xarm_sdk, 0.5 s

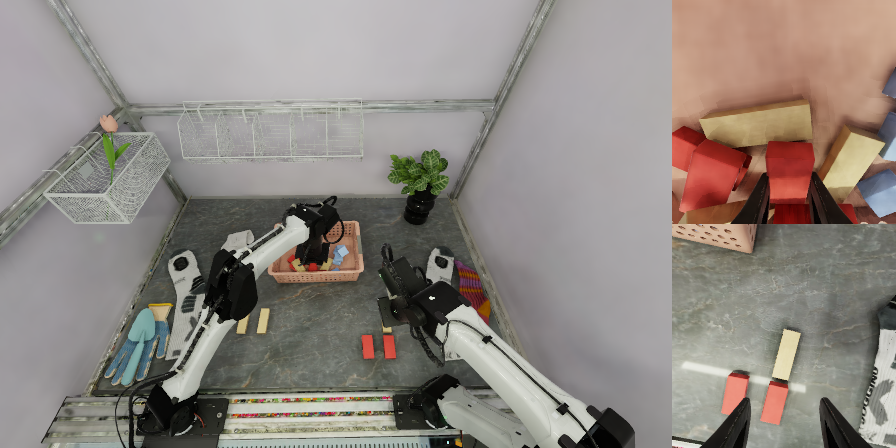R 208 -212 127, 35 6 -93, 20 -98 1, 51. L 410 6 32, 9 3 -100, -14 -99 -5, 29. Camera -50 -63 790, 64 -1 -77, -2 -100 0
right.set_servo_cartesian([208.1, -212.0, 126.6, 179.2, -20.8, 11.9])
right.set_gripper_position(463)
left.set_servo_cartesian([409.8, 6.3, 32.1, -177.3, -4.9, -8.2])
left.set_gripper_position(258)

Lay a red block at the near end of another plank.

right.set_servo_cartesian([213.5, -203.8, 136.9, 180.6, -21.7, 12.3])
right.set_gripper_position(452)
left.set_servo_cartesian([414.1, 11.9, 130.5, -183.1, -14.6, -7.2])
left.set_gripper_position(0)
